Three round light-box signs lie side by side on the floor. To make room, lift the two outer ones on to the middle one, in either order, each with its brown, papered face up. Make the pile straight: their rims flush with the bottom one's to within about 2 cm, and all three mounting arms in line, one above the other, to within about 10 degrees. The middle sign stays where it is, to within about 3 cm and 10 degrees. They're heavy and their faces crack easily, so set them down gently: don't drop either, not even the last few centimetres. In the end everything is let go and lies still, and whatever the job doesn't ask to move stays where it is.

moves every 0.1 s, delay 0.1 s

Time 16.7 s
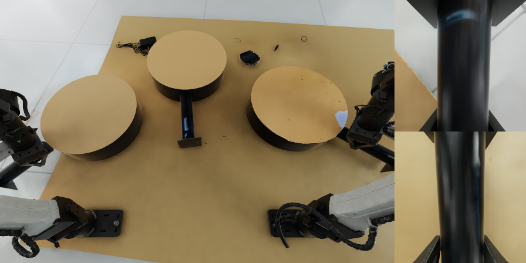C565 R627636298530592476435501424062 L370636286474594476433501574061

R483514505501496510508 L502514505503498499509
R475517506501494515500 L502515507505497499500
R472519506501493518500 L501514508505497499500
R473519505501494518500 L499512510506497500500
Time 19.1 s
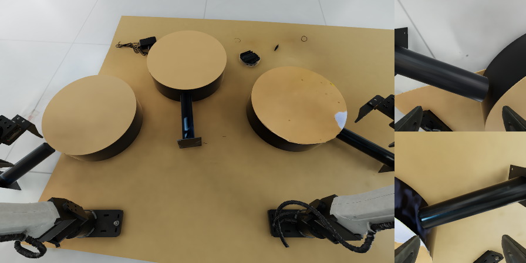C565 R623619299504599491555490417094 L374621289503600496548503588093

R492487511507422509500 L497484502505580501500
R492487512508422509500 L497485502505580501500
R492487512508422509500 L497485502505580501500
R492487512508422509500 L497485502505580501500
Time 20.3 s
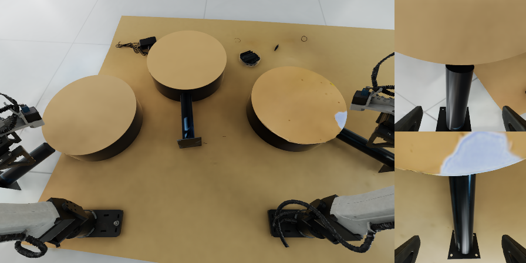C565 R624619298500600493565505576094 L374621288506600499572495431093

R480490520526499523500 L508488512522504485500
R478490522526499524500 L509489513522504484500
R477491521526500525500 L511491513522503483500
R477492520524500523500 L511493511519503485500
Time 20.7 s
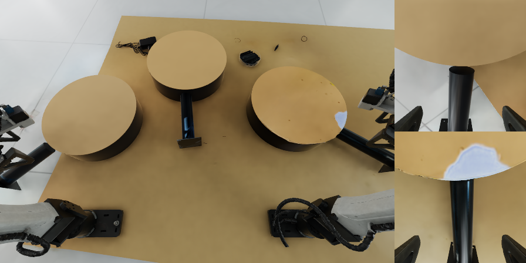C565 R623619299486599507564504577094 L374620290519597515571497430093

R478493519521500522500 L512495510516503486500
R480493518517500518500 L511496508511503490500
R482493517514500515500 L509495506508503492500
R484495515511501513500 L508495504506502494500
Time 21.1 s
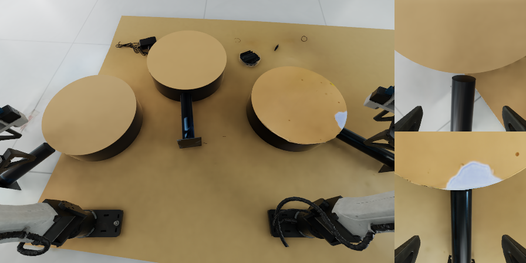C565 R622618300476596518563501578094 L375619292527593525570499429093

R485495513510502513500 L507495502505501495500
R485496512509502512500 L506495502504500496500
R486496512509502512500 L506495501504500496500
R486496511508502511500 L505496500503500496500
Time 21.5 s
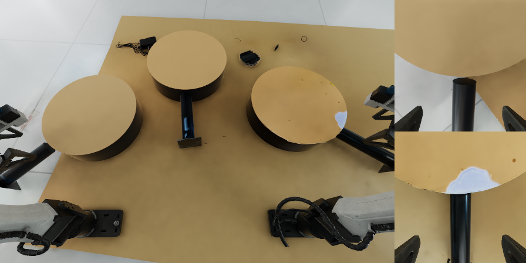C565 R621618301475595519562501578094 L376619292529592527569499428093

R488496510508502510500 L505497500502500497500
R489495509507501508500 L504498500
R491495507505501506500 L502499500
R494496506504500504500
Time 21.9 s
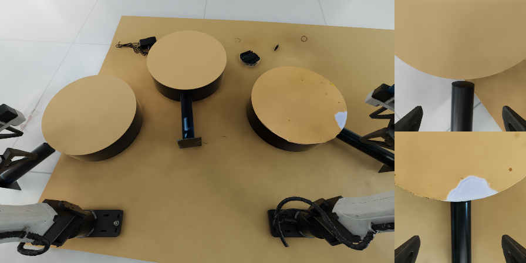C565 R619618303468592524563501577094 L377618293532590530569499428093

R496498504502500503500
R498499502
hold
hold
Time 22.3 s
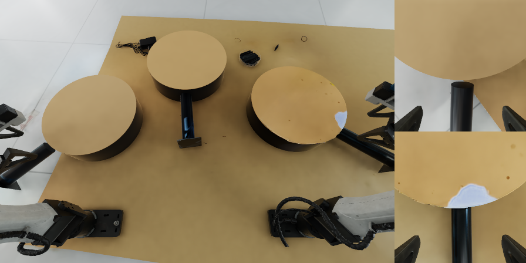C565 R618617304465590526564502577094 L377618293532590530569499428093

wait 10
R500504501
R500510501
R498521502500499499493
R497533503500499499493
R497539505501499498489
R500537508502499497493
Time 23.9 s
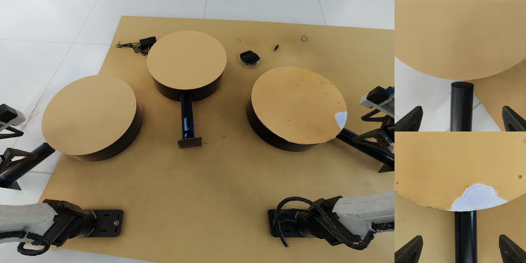C565 R616622303463590525563505578086 L377618293532590530569499428093

R503529509502500496500
R505524509503501496494
R504521508502501496494
R502520506501501497500
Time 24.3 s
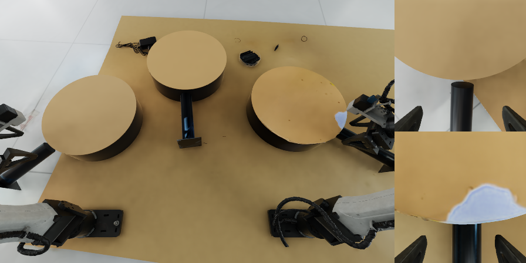C565 R615630304463590525562504579077 L377618293532590530569499428093

R502519506
R502515505
R502514504
R501514503
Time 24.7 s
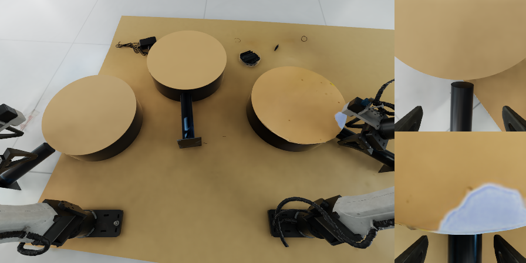C565 R615634304464590525562502579076 L377618293532590529569499428093

R500516503
R500516503
R501513503500502499489
R501509502500502499489
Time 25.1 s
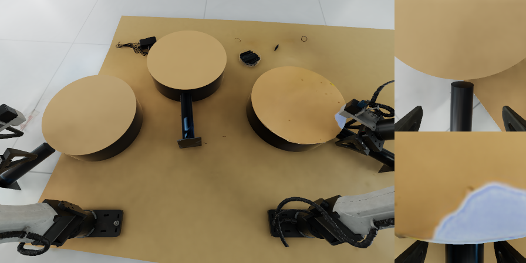C565 R615636305464590525562502579073 L377618293532590529569499428093

R501507502500502499494
R501507502
R501507501
R501507501
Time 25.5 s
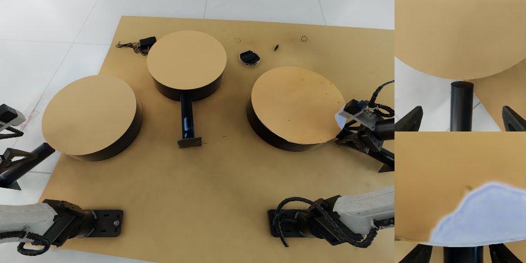C565 R615637305464590526562502579065 L377618293532590529569499428093

R500506501500501499492
R500503501500501499492
R500502501
hold
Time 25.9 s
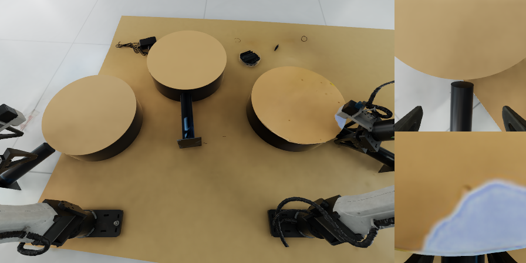C565 R615638305465590526563502578057 L377618293532590529569499428093

hold
hold
R500499500500499500460
R500499500500499500460
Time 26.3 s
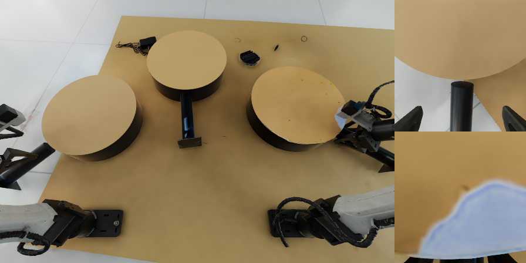C565 R615639305466590526563501577049 L377618293532590529569499428093

R500499499500499500462
R500499499500499500461
R499499499500499500461
hold
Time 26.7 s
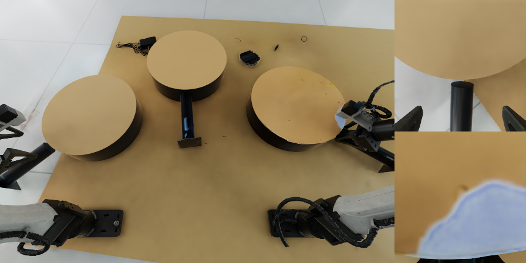C565 R615639305466590526563501577040 L377618293532590529569499428093

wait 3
R498495502502501502490
R496490504504502504490
R493482509508505507490
R490474514512507510490
R486462520518509514490
R483450527523511517490
R478435530526512520490
R480436530525511518490
R478425533526512519490
R482433531525510517490
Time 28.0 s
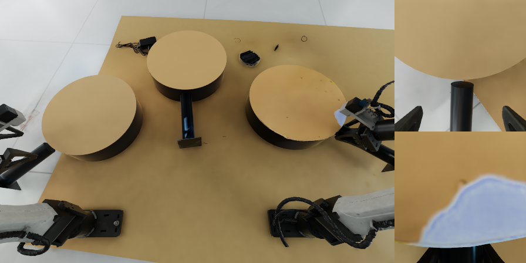C565 R613634306462587532566501575040 L377618293532590529569499428093

R479424529521508515490
R482430528520507513490
R479420527517506511490
R481426526518506511490
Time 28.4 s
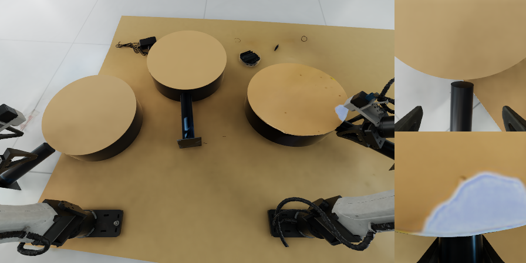C565 R610629307460585533568503574040 L377618293532590529569499428093

R482430526520506512490
R478427524520505513490
R478430525521504514490
R479432526522504513490
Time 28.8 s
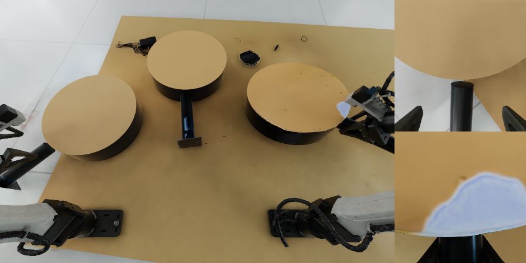C565 R610625307462588529568505573040 L377618293532590529569499428093

R478436526524504513490
R474428527523503514490
R474428527524503513490
R475430527524503514490
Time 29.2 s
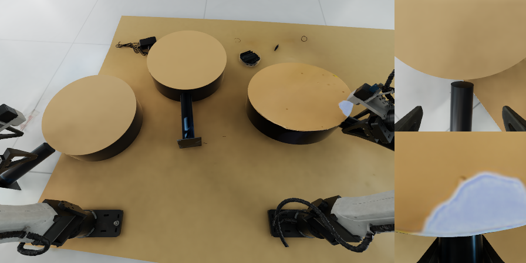C565 R610623306464589527569506572040 L377618293532590529569499428093

R474434526525503515490
R475436527526503515490
R475437528526502515490
R475437528527502515490
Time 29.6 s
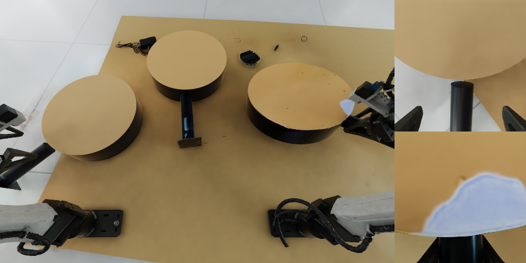C565 R610621306465590526569506572040 L377618293532590529569499428093

R474434529526502515490
R471436530526501516490
R470446531526500518490
R470458530524500519490
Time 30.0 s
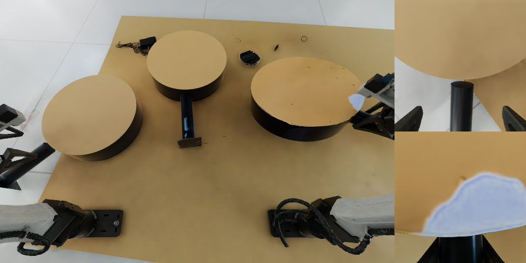C565 R611613306469591528570502571040 L377618293532590529569499428093

R470465530524500520490
R472466531524500519490
R474467532525500518490
R475466533525500518490
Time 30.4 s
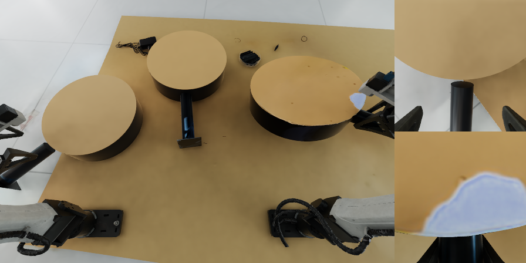C565 R610612305468591527570504571040 L377618293532590529569499428093

R475467533525500518490
R475468533525500518490
R476469532525499518490
R477471531523499518490
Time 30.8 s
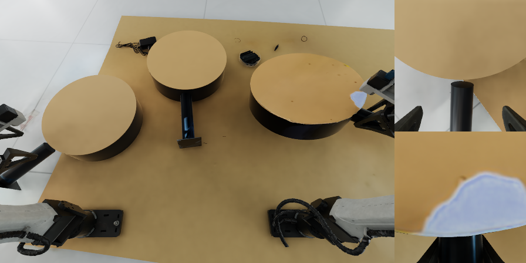C565 R609610306468590529571503571040 L377618293532590529569499428093

R479474529521499517490
R481478526519499516490
R482481522517499515490
R482483520516499514490
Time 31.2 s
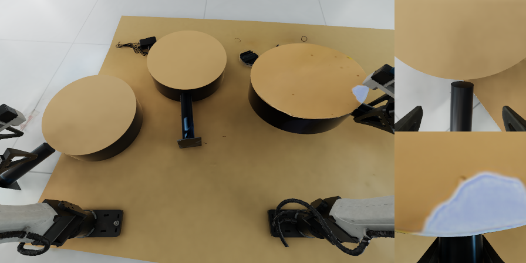C565 R608608308465587534571500571040 L377618293532590529569499428093

R482483519515499514490
R482483519515499515490
R480483518514500515490
R478483519513500515490
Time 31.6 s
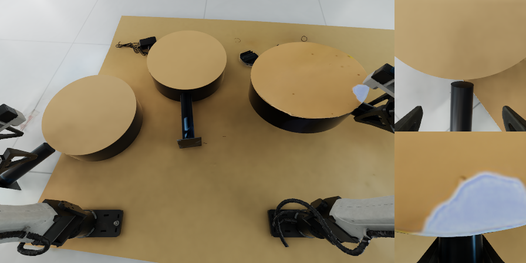C565 R608608309466587535570499571040 L377618293532590529569499428093

R475483520511502514490
R470483521509504513490
R467482521506506512490
R465482520504509510490
R465484519503511508490
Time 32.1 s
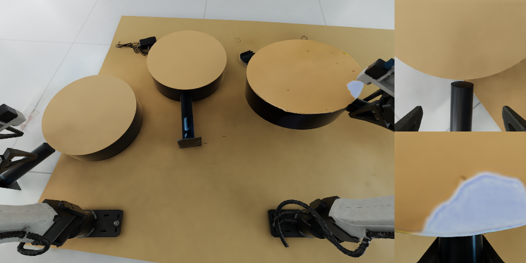C565 R604607311467588534571500570040 L377618293532590529569499428093

R466485518502514507490
R467487519502516505490
R470486522504518503490
R473484525506520501490
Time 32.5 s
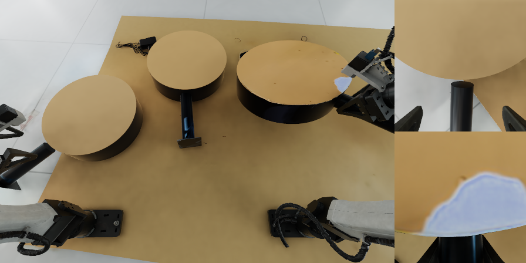C565 R594604312472591529578504563040 L377618293532590529569499428093

R476481529510522500490
R479477533514523499490
R482473536518524498490
R486469541523525496490
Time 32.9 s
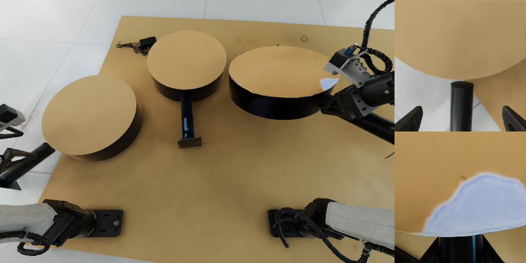C565 R583603310478594525587508548040 L377618293532590529569499428093

R489466544526525496490
R492462549530525495490
R496458554534525495490
R499455557537525495490
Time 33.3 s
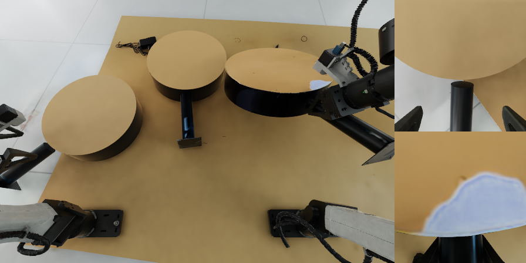C565 R573600307483595525595509531040 L377618293532590529569499428093

R503452561539524494490
R507450565541523494490
R510448568543521493490
R514449569544519492490
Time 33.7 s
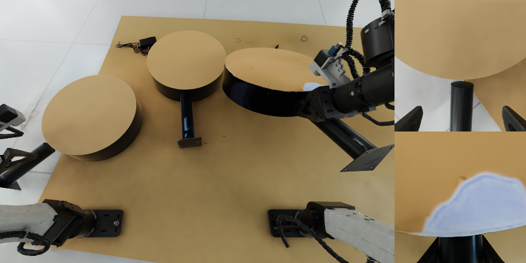C565 R566599305485595527598511516040 L377618293532590529569499428093

R518449571544516490490
R521450574544513489490
R524450576544511488490
R525450576544510487490
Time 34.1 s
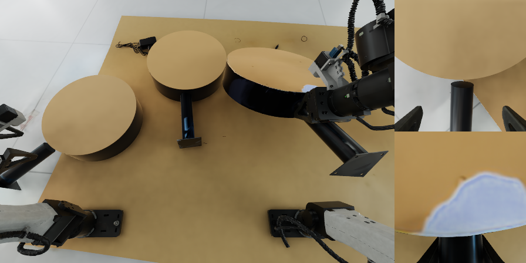C565 R564598303485595528599513508040 L377618293532590529569499428093

R524450576544509486490
R524450577544508486490
R524450577543508487490
R522452576542507488490
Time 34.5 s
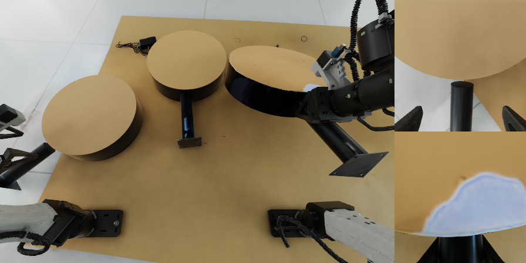C565 R564597303487594530599512507040 L377618293532590529569499428093

R520455574540507489490
R518457571538506490490
R515458567536505492490
R513460563534504493490
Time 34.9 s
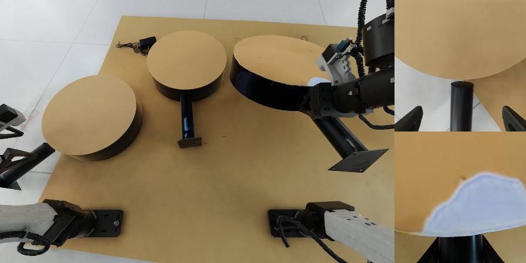C565 R567596307492593537600506505040 L377618293532590529569499428093

R510461560532504495490
R507463557530503496490
R504464554529502498490
R502465551528502499490
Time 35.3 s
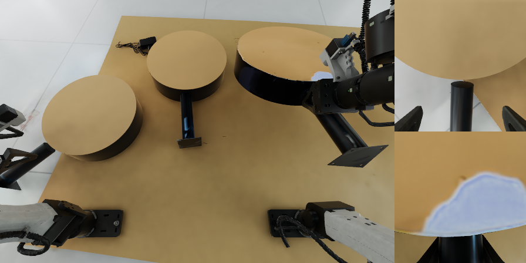C565 R569595310497591542600501504040 L377618293532590529569499428093

R500467548526501500490
R499468545524501501490
R499470542523501501490
R499471540522500501490
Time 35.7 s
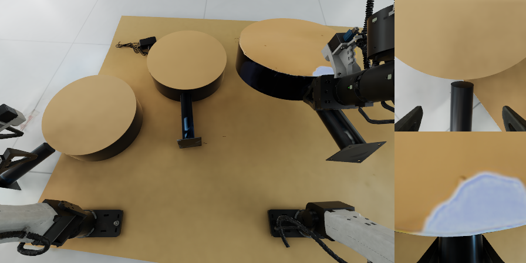C565 R569594312498589545600500504040 L377618293532590529569499428093

R499471540522500501490
R492470542522501501490
R485470545523501501490
R473469550523502501490
R462467556524503503490
R468467557524504503490
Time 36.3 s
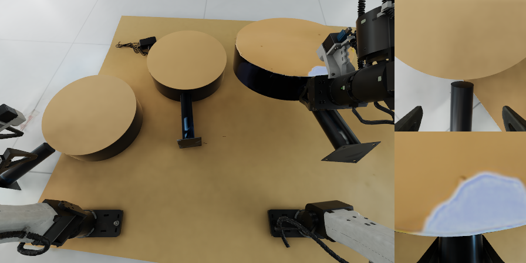C565 R567593312500589546600498504040 L377618293532590529569499428093

R465468561524506504490
R466468563524510503490
R470468562524513502490
R468470563524515501490
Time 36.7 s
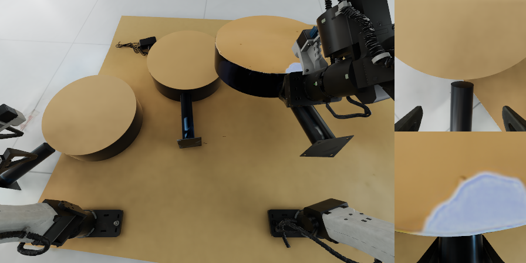C565 R553593315497589546600499509040 L377618293532590529569499428093

R465471562524516501490
R471471559524516500490
R470474558524516500490
R469476556524516498490
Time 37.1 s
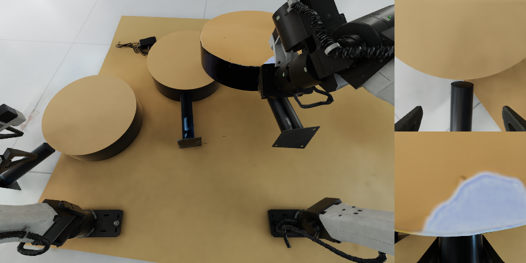C565 R541593320498588547600499506040 L377618293532590529569499428093

R477476554523516497490
R476478554524516497490
R474480553524515496490
R480479552524516495490
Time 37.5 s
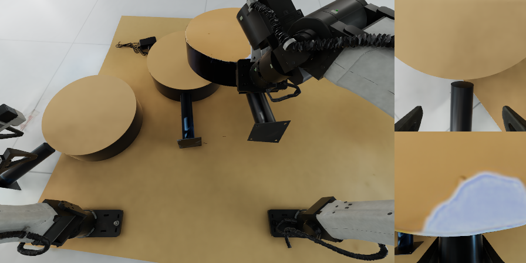C565 R529594324498588548600500503040 L377618293532590529569499428093

R477480553525515495490
R475481553525514495490
R480480552525514495490
R477480553526514495490
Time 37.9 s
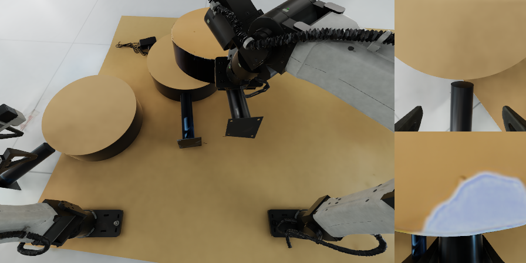C565 R520596328498587548600501502040 L377618293532590529569499428093

R475480553526514494490
R481479551526515494490
R479482551526514493490
R479484549526514493490
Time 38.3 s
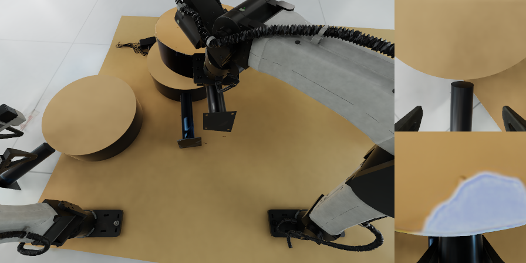C565 R506597333496586551600503503040 L377618293532590529569499428093

R486484547525515492490
R492494545525515492490
R496503543524515492490
R503509543524515492490
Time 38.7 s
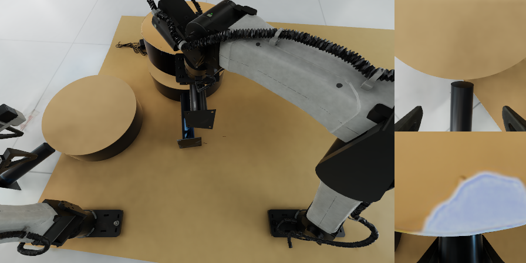C565 R496601337495585552600504503040 L377618293532590529569499428093

R507513543525515492490
R511511540525515491490
R514509537524515491490
R516508536523515490490
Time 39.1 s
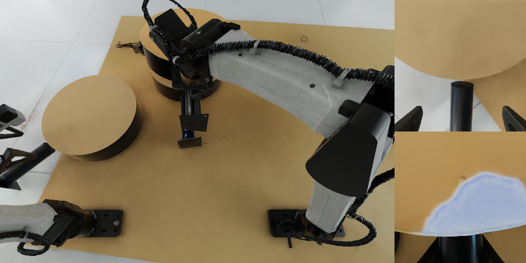C565 R493607338494585553600505503040 L377618293532590529569499428093

R516507536524515490490
R515510531520513490490
R516515525515511489490
R515522517509509488490
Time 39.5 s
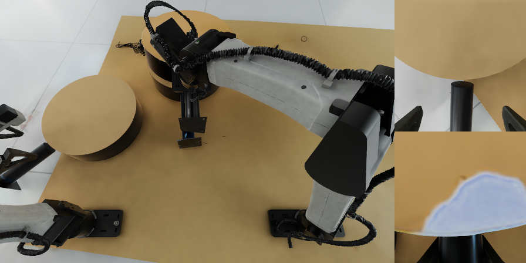C565 R492611339494584554600506502040 L377618293532590529569499428093

R515530511504508487490
R515535507501507487490
R515538503498506486490
R515542500496506486490
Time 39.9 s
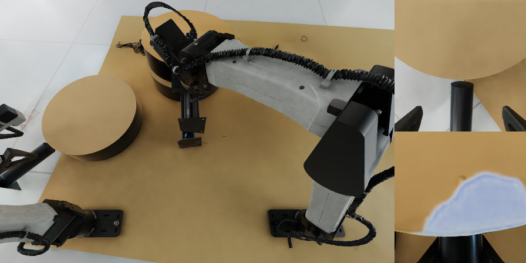C565 R492611340495583555600506502040 L377618293532590529569499428093

R515544498494505486490
R516546496492505486490
R516548493491504486490
R516550491489503486490
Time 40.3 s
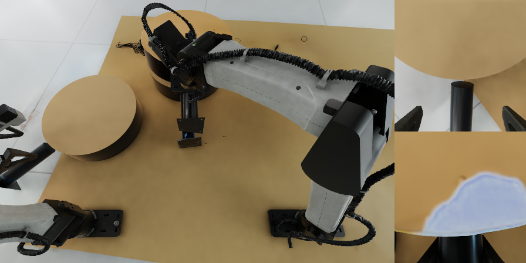C565 R491612340495583555600506501040 L377618293532590529569499428093

R517552488487502486490
R517554486486502485490
R517555485486502485490
R517555485486502485490
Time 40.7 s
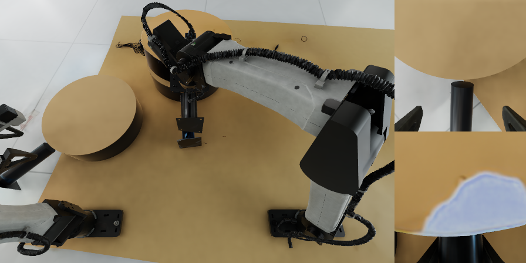C565 R491612340495583555600506500040 L377618293532590529569499428093

R518555485486502485490
R518555485486502485490
R518555485486502485490
R518555485486502485490
R518553485486502486490
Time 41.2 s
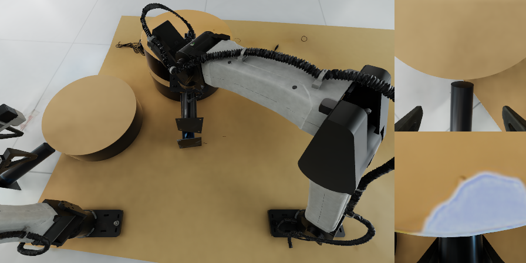C565 R491613340496584555600505500040 L377618293532590529569499428093

R518545484487501487490
R520534486489501489490
R521527487491501489490
R520527487491501489490
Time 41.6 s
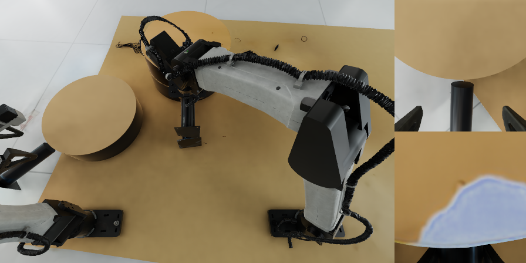C565 R490618339497585552600503500040 L377618293532590529569499428093

R520527487491501489540
R520527487491501489540
R521527486491501489535
R521527484490500488500
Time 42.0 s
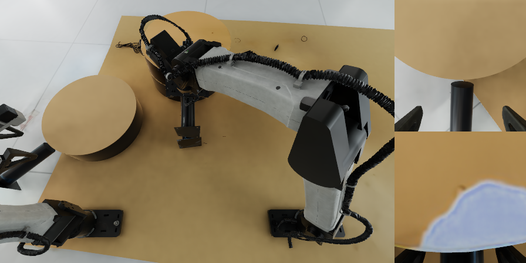C565 R490619340497585553600504499078 L377618293532590529569499428093

R519524483490500489500
R517520483491499490500
R516516484492499491500
R516509483492499491500
